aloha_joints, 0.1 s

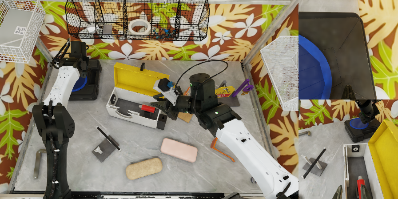R joints 24 89 73 -19 -40 -23, 351 -28 265, 31 84 -44, 94 -35 -2, 26. L joints -1 150 140 -44 -20 -79, 636 350 86, 55 33 -76, 83 -19 52, 0. Camera 66 -2 834, 46 -1 -89, 1 -100 1
[-0.019, 2.622, 2.445, -0.772, -0.355, -1.383, 0.00, 0.416, 1.552, 1.278, -0.337, -0.697, -0.405, 0.28]

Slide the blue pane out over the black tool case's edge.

[-0.018, 2.626, 2.447, -0.778, -0.358, -1.385, 0.00, 0.417, 1.543, 1.276, -0.330, -0.702, -0.402, 0.27]
